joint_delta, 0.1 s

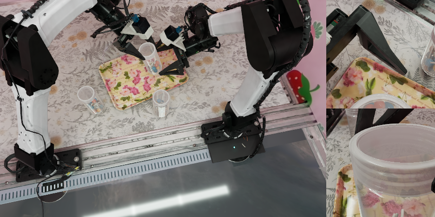R joints 9 97 48 -33 -73 -80, 248 -101 119, -11 95 -29, 99 11 -2, 91. L joints -39 129 121 -82 51 100, 259 -65 176, -48 -61 -63, -70 70 -14, 55. Camera -146 -33 710, 35 -8 -93, -20 -98 1

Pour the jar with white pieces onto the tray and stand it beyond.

R515527528496497484487 L500500500500500500485
